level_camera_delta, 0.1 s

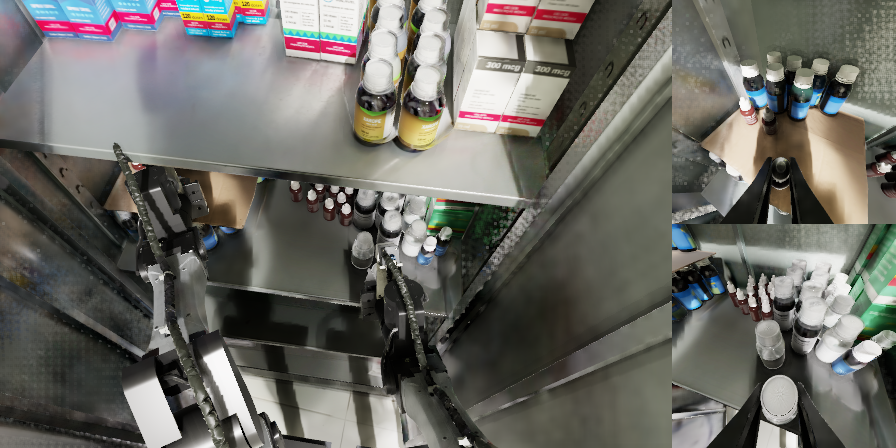R 84 753 326, -13 48 87, 99 0 14, 35. L -295 647 458, -29 45 85, 95 0 32, 19. Camera 843, 0 87 50, 100 0 0

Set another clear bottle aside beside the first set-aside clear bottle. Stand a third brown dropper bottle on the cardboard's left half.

R502496501503500500493 L427495514500482501493
